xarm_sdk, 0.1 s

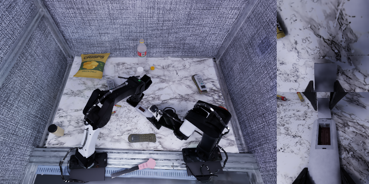R 241 -53 14, 56 65 -51, 76 -65 0, 44. L 326 48 34, 10 14 -99, 80 -60 -1, 26. Camera -100 20 882, 51 0 -86, -5 -100 -3
right.set_servo_cartesian([240.7, -52.5, 14.0, 179.8, -59.6, 49.5])
right.set_gripper_position(403)
left.set_servo_cartesian([326.3, 47.5, 33.8, -179.7, -9.9, 52.8])
left.set_gripper_position(235)

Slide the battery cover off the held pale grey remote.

right.set_servo_cartesian([227.4, -65.7, -9.2, 180.9, -53.5, 48.6])
right.set_gripper_position(187)
left.set_servo_cartesian([338.4, 70.2, 36.8, -178.6, -16.5, 53.3])
left.set_gripper_position(200)
